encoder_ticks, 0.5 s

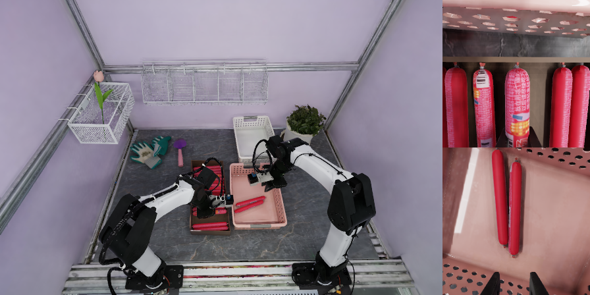R joints 22 106 87 -71 -18 -84, 300 -127 104, -11 29 -95, 96 27 -3, 28. L joints -34 92 54 -42 15 51, 224 97 38, -1 -32 -95, -100 -6 3, 16. Camera -113 67 870, 64 -1 -77, -2 -100 0
2300,3256,3042,1236,1848,1090,28,1664,3093,2665,1570,2223,2634,16

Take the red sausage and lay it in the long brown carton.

2326,3275,2960,1361,1901,1125,27,1676,3108,2635,1628,2226,2652,10
